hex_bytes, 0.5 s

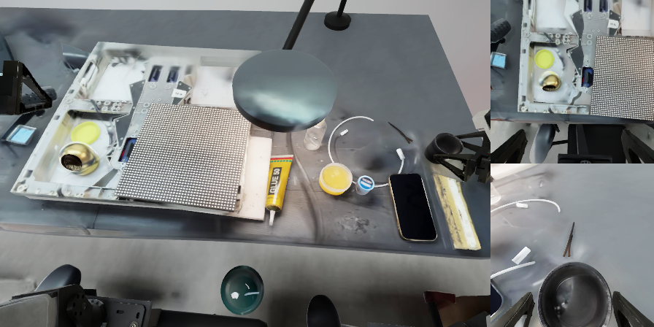R 463 524 323, -56 53 64, 77 4 64, 79. L -333 263 251, 2 89 45, 100 1 -5, 93. Camera 566, -2 87 48, 100 3 0

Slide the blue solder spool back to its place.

A4E7FD41A7F78077E5251800800800800800800000
